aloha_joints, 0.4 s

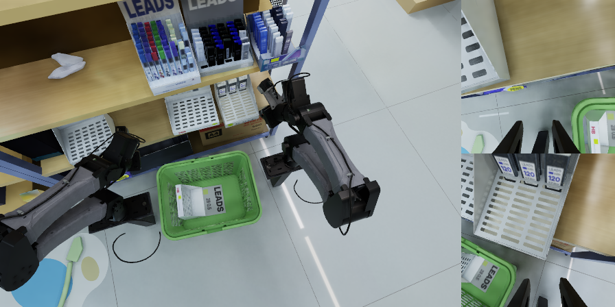R joints 0 27 22 -47 -14 -15, 178 -265 418, 58 24 -78, 34 -94 -3, 33. L joints -43 49 17 -35 -23 -25, 177 245 359, 53 5 -85, -17 -97 -17, 31. Camera -207 -16 1168, 34 -10 -94, -30 -96 0
[-0.744, 0.862, 0.297, -0.603, -0.394, -0.443, 0.34, -0.009, 0.471, 0.379, -0.827, -0.240, -0.262, 0.36]

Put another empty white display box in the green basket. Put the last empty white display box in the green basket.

[-0.545, 0.642, 0.225, -0.393, -0.432, -0.408, 0.35, 0.462, 0.573, 0.343, -0.584, 0.084, 0.146, 0.35]
